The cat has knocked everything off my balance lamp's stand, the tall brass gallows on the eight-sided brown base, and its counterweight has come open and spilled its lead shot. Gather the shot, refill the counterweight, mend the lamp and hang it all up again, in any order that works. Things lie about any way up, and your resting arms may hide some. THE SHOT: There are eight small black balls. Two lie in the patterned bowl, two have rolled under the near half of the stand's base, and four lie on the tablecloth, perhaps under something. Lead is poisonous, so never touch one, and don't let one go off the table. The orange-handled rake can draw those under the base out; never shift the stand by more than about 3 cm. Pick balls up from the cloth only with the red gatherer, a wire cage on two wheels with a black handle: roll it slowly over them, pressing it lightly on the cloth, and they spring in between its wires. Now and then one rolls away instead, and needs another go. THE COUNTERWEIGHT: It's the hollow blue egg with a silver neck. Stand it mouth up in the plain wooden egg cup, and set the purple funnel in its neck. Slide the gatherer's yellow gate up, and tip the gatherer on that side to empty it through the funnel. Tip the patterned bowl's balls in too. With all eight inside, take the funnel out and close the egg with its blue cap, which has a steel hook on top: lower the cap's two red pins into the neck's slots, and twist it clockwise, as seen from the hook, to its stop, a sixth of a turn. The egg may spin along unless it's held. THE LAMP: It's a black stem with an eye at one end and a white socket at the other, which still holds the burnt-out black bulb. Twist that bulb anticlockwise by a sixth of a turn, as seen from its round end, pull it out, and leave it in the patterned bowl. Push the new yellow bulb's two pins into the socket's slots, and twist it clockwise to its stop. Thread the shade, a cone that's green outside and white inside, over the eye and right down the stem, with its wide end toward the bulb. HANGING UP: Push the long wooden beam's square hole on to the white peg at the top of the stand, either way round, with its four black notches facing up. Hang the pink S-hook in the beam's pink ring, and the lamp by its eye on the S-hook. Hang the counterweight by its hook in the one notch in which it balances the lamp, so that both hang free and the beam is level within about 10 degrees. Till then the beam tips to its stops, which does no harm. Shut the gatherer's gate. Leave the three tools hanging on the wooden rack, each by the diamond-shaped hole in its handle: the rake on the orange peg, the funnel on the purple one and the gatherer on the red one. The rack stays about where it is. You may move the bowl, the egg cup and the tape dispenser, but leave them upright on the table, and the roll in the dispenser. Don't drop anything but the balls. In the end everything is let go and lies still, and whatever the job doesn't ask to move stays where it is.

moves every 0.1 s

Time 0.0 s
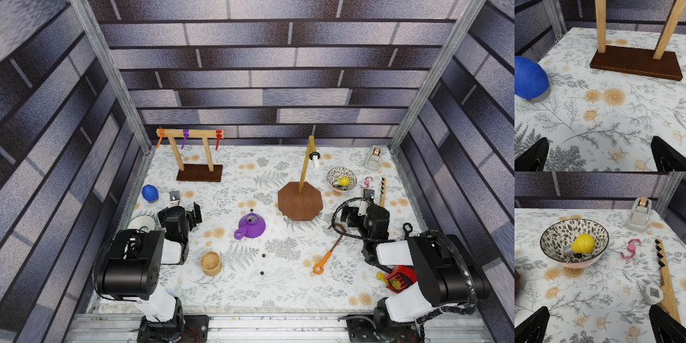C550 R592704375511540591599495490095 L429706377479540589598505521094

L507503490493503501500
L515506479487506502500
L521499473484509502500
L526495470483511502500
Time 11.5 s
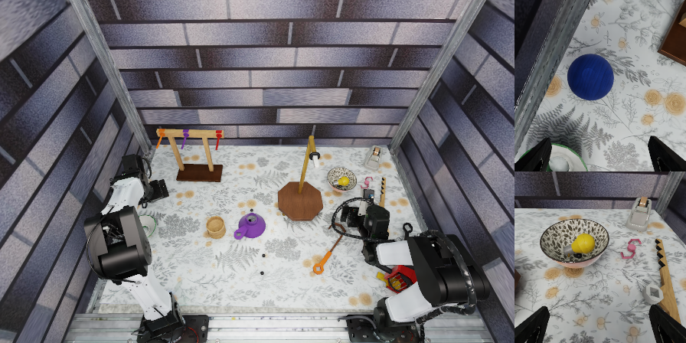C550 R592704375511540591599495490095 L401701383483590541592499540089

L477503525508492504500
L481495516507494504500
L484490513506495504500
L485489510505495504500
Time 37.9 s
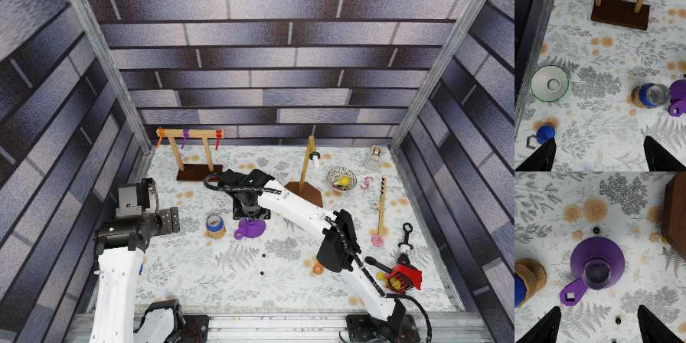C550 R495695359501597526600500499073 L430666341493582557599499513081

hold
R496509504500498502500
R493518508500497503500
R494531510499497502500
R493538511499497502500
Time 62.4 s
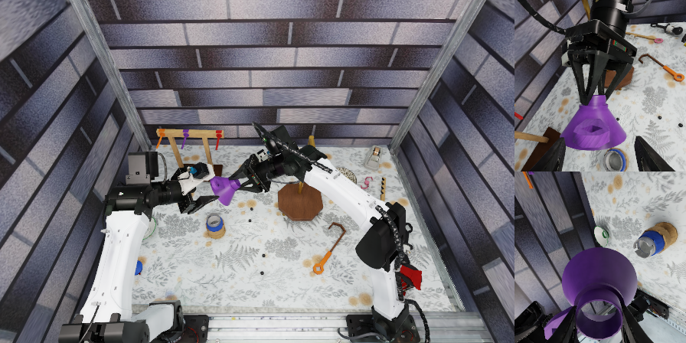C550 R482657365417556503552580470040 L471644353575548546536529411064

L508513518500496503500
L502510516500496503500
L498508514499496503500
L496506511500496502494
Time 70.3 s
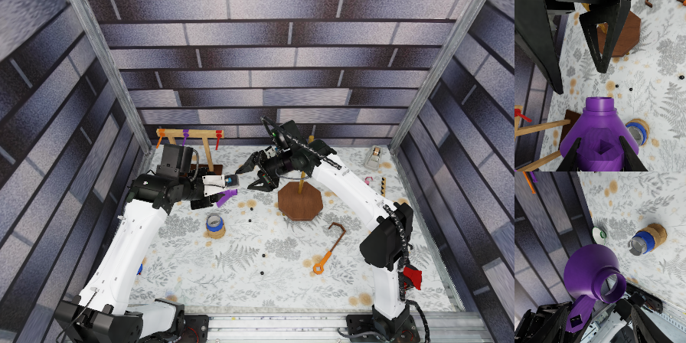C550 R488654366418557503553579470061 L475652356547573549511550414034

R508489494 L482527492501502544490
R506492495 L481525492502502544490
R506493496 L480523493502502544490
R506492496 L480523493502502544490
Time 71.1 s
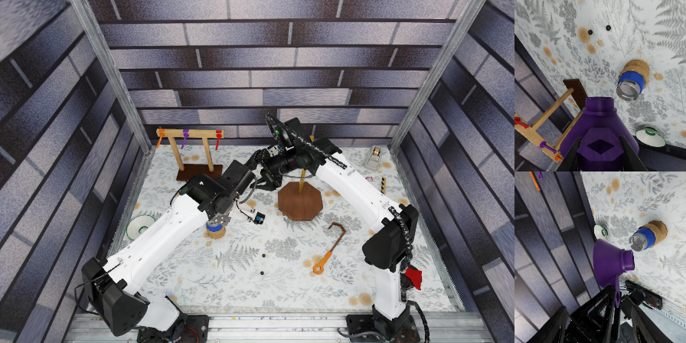C550 R490651364417556503553580470061 L476665351490585551459543420034

L479518493506502546490
R500503501 L480518493507502546490
R500503501 L480515494507503545490
R499503501 L480515495507503544490
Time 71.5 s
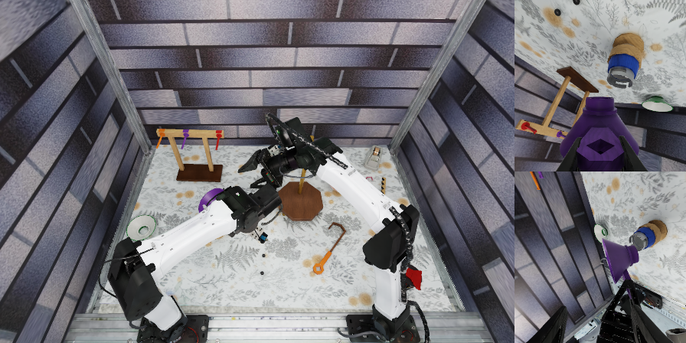C550 R490651364417556503553579470061 L476673349463574556439526425034

R499503501 L481513496506504544490
R499503501 L481515495504504539490
R499503501 L481515495502504534490
R499503501 L482513496503503523490
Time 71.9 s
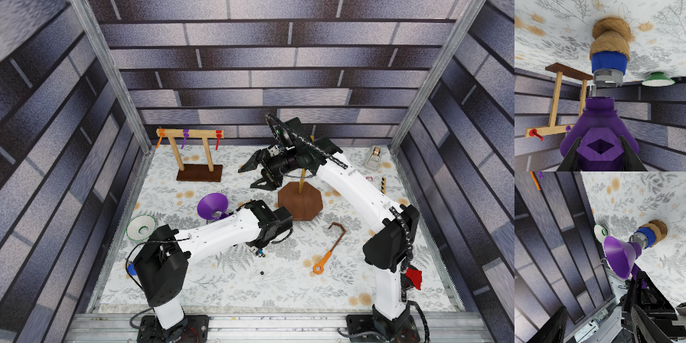C550 R490651364417556503553579470061 L474682348445559559430506429034

R499503501 L486511498504502516490
R499503501 L489504499504501511490
R499502501 L492500500504501509490
R499502501 L491497500503501508490
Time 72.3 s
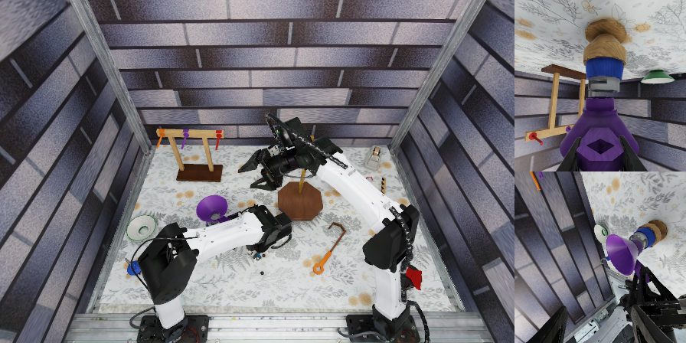C550 R490651364417556503553579470061 L474685348443556560430504429034

R499502501 L490495499503501508490
R499502501 L490495498502501509490
R499502501 L489495498502501509490
R499502501 L490495498501501509490
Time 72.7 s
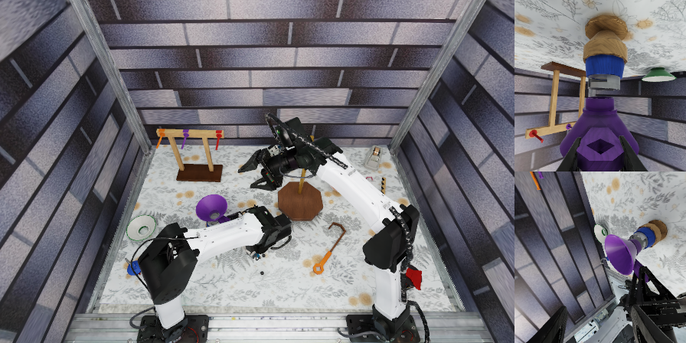C550 R490651364417556503553579470061 L473685348442554561429504429034

R499502501 L492496498500501507490
R499502500 L496497498500501504490
R499502500 L498499499
R499502501
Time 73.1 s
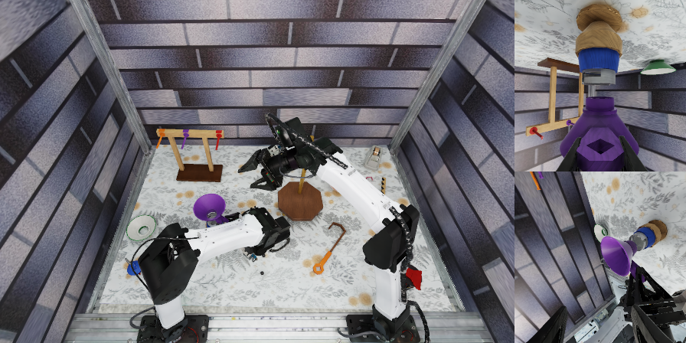C550 R490651364417556503553579470061 L471684348440550562429500430034

R499502501
R499502500
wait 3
L500503500
L501506501
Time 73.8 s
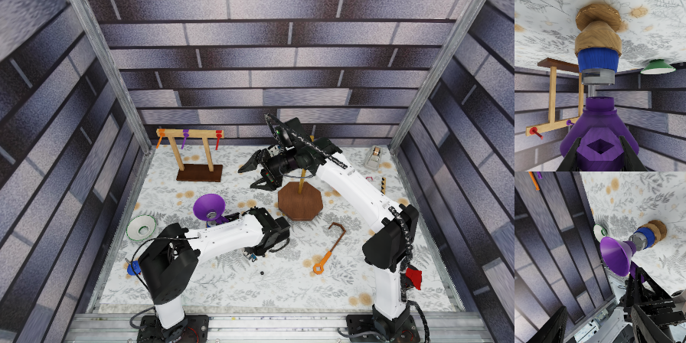C550 R490651364417556502553579470061 L471684348439550562429500430034

L501506501
L503507502501501499490
L503508502
L503508502
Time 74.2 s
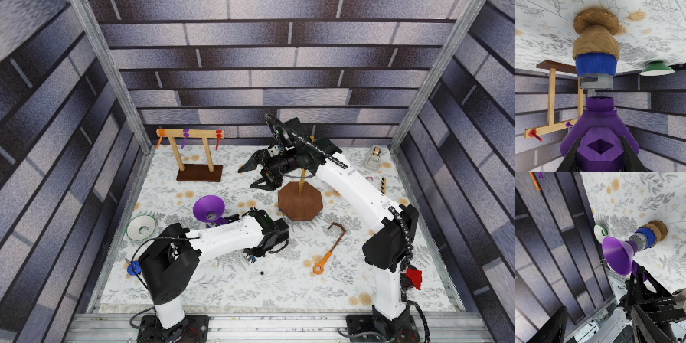C550 R490651365417556503553579470061 L470686347439550562429500430034

L504507503
L504505503
L503505502501501500490
L503504502
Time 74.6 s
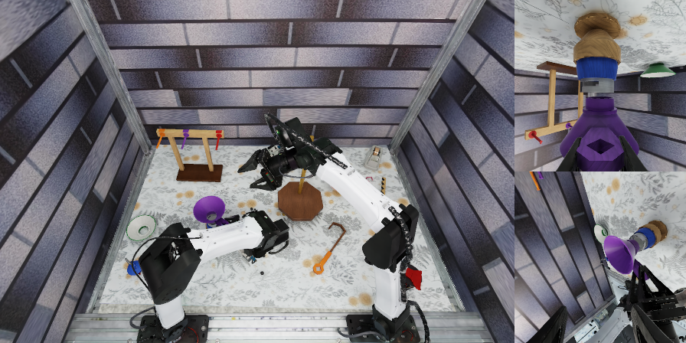C550 R490651365417556503553579470061 L471687347440550562429500430034

L503503502
L503502502
L503501502
L503501502
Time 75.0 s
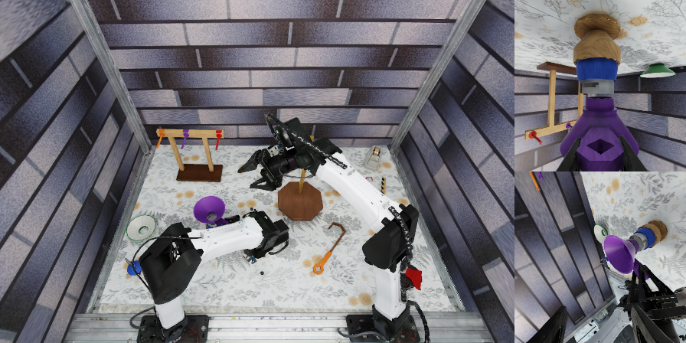C550 R490651365417556503553579470061 L471687347440550562428501430034

L503501502
L502501501
hold
hold
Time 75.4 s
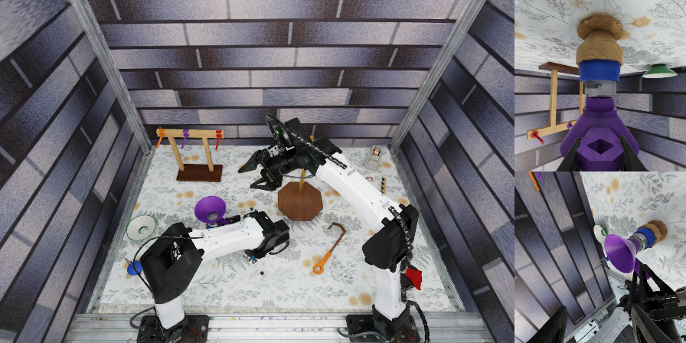C550 R490651365417556503553579470061 L471687348440550563428501431034

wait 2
L500503501
L501506501
L501509501
L501508501
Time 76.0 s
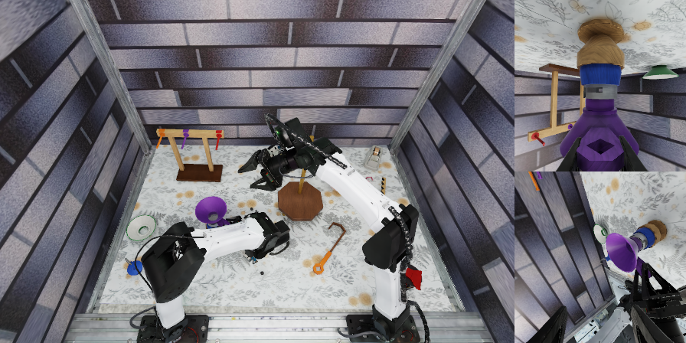C550 R490651365417556503553579470061 L472689348440550563428500431034

L500508500
L500508500
L499508500
L500506500
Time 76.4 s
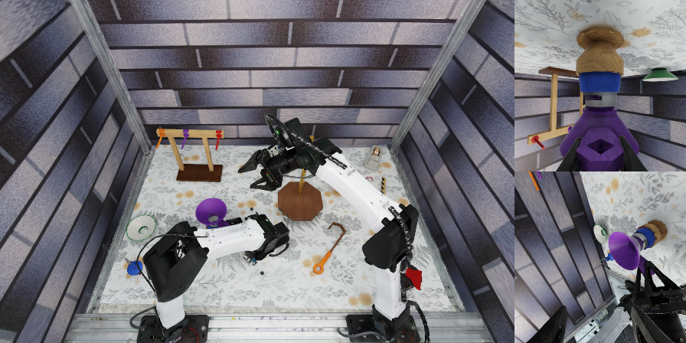C550 R490651365417556503553579470061 L471691348440550563428500431034

L500503500
hold
hold
hold
R492503494502501496500 L500501500500500500528
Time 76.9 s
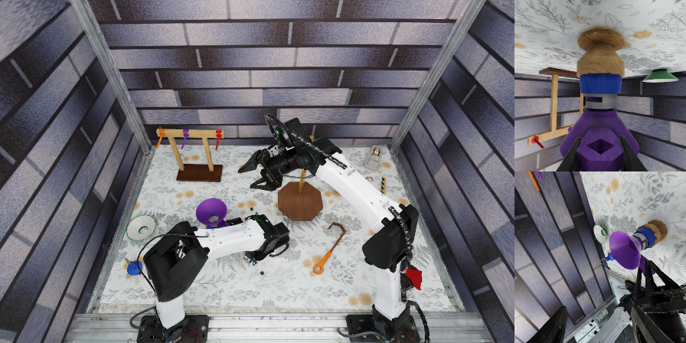C550 R490651365417556503553579470061 L472692348440550563428501431035

R484506487504500493500 L500501500500500500528
R476500474509498490500 L500501500500500500525
R471492462513494488500
R483481461519492488500
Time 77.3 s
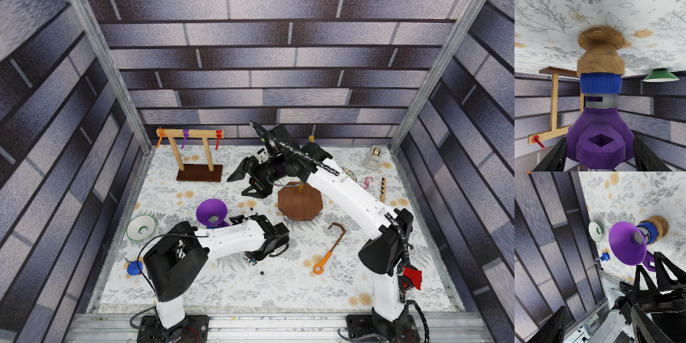C550 R482650356422562505560577479061 L471692348440549563428501431061

R498476465523491488500
R522481475526491485500 L504495491499498500500
R539477481529489484500 L508488483498497499500
R561473492531487483500 L514478479499497499500
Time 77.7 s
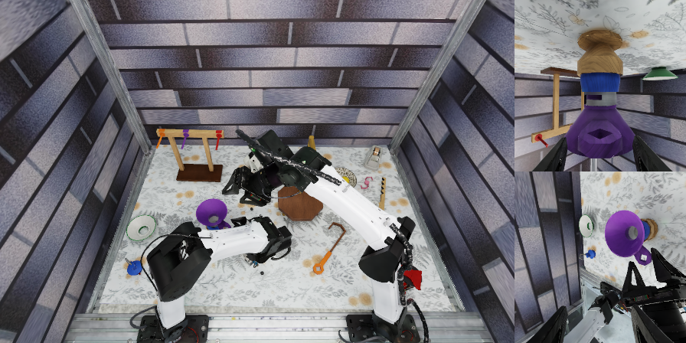C550 R483647347431571510572570503061 L474690346440549564427500432061

R576473497532485482500 L516471478500497498500
R585481503530484480500 L512475481499497499500
R590491506527484478500 L507483484498497501500
R588500505523482477500 L500491489497497501500
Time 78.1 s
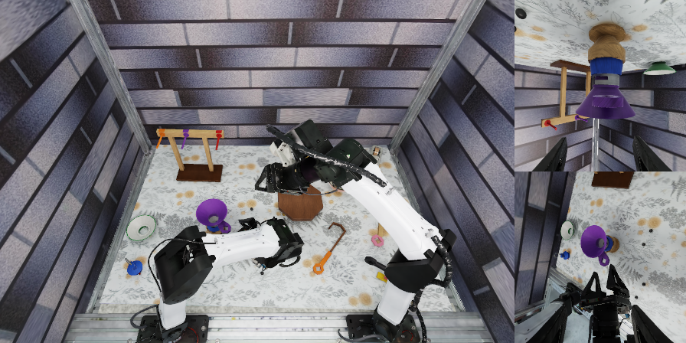C550 R508640349440577523580553530061 L480684342442548566426502433061

R586505502521480476500 L497495492497496501500
R585508499518479476500 L497497494497496499500
R584509496517477477500 L498497495498497499500
R583511493515475477500 L499498496498497498500
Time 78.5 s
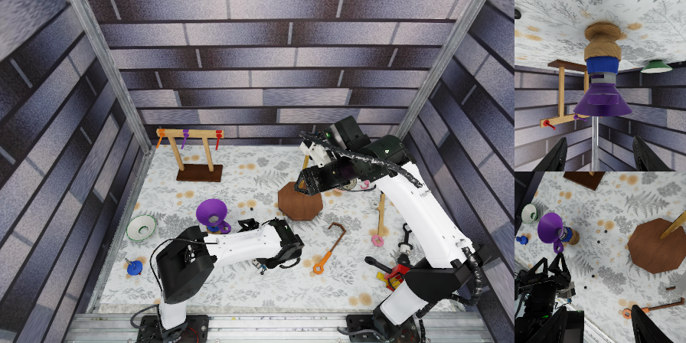C550 R534643352454584529583528549061 L479683341440548564426500432061

R581513490513473477500 L499498497498497498500
R578516490512471477496 L499498497499498499500
R576519490510468476500 L499499498
R573525498507466476500 L499500498
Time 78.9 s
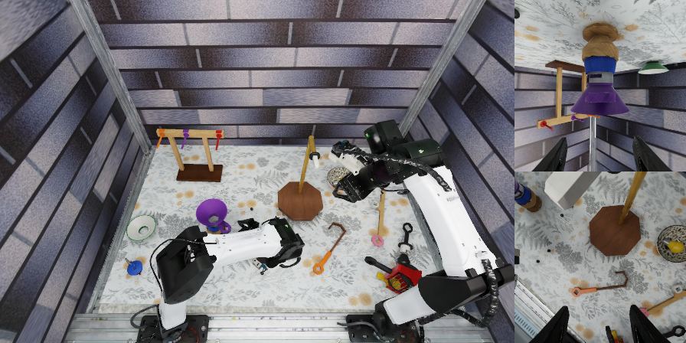C550 R561649353468590530574504567058 L479683340440549563428500431061

R570528506505464477500 L500500499
R564530518502464478500
R558533528500464479500
R547537540498467481500
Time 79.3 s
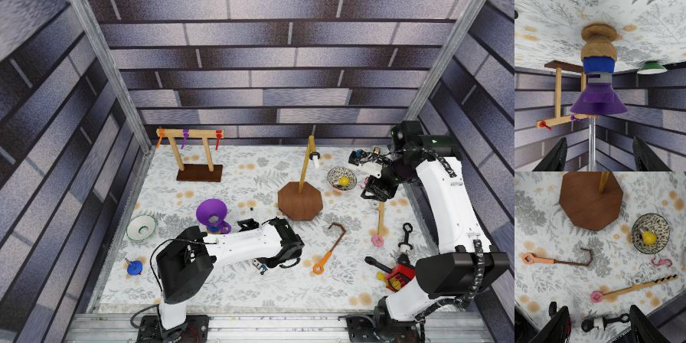C550 R583659361479595524552490585058 L479683340440549563428500431061

R539534548499469483500
R529533554500473485500
R523535556500476486500
R514540554499479487500
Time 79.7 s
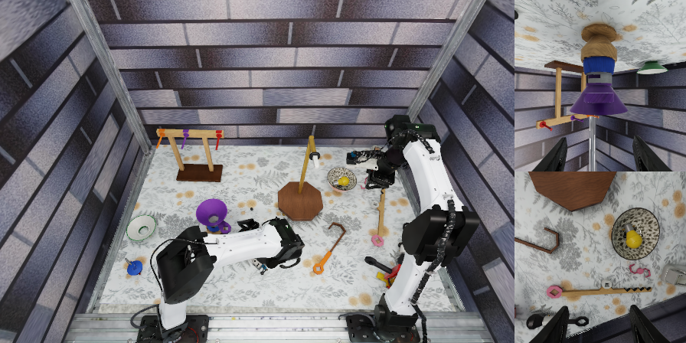C550 R592672379488597519527485595058 L479683340440549563428500431061

R508544553498481487500
R500546549498483488500
R494548547498485489500
R488544537497487492500
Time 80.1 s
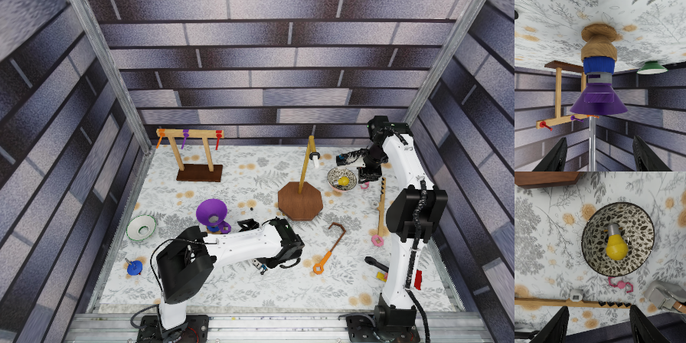C550 R593689396497599516511485598058 L479683340440549563428500431061

R487539530497489494500
R491525519498492496500
R494514513499494497500
R496504505499496498500
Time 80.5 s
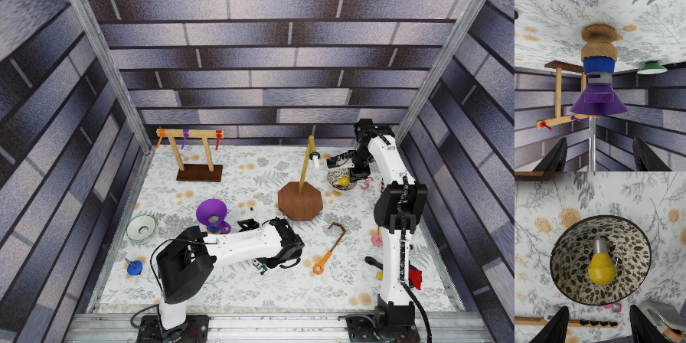C550 R591698404500599516503484599058 L479683340440549563428500431061

R497501501499497499500
R497502496497498499500
R497503495497498500500
R496503495497498500500
R496503495497498500500
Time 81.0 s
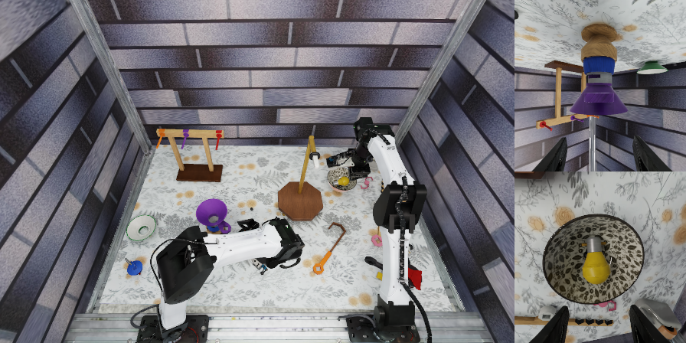C550 R591697405500598517502483598058 L479683340440549563428500431061

R496503495497499500500
R498503495497499500500
R499503496
R500501497
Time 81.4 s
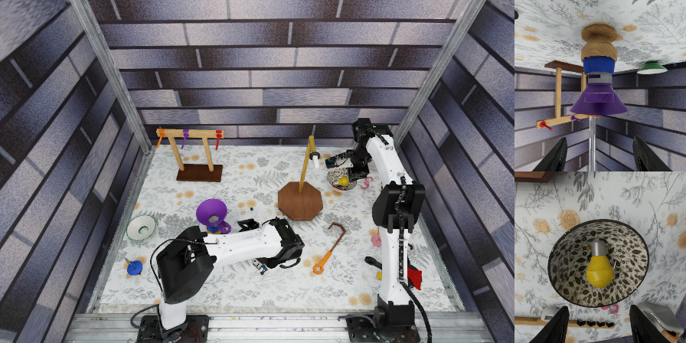C550 R590698404500599515501485599058 L479683340440549563428500431061

hold
hold
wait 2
R500510505501501500500
R499520509502502500500
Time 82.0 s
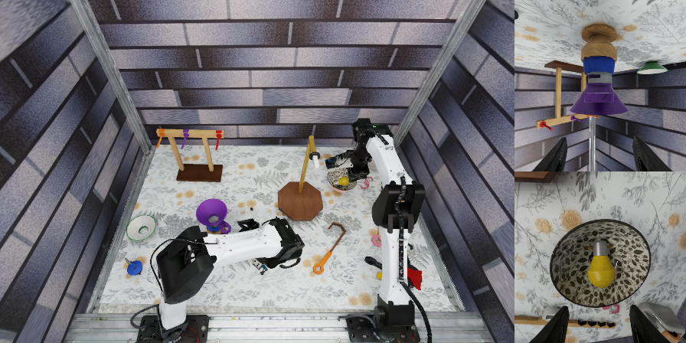C550 R590698404500599515501485599058 L479683340440549563428500431061

R499533510
R498542510500502499500
R498536508
R498528508501502500500
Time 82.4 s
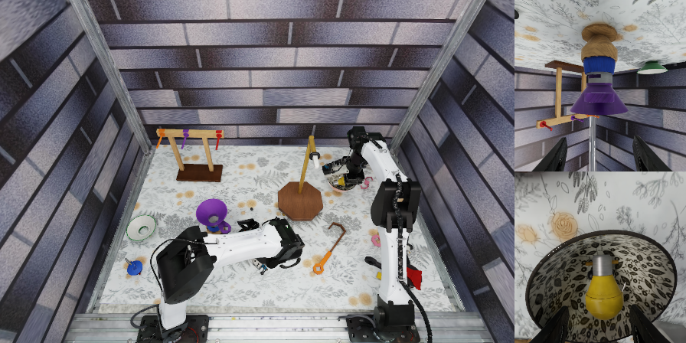C550 R589709405501599513501487599058 L479683340440549563428500431061

R500517504
R500508505
R501506503
R501506501
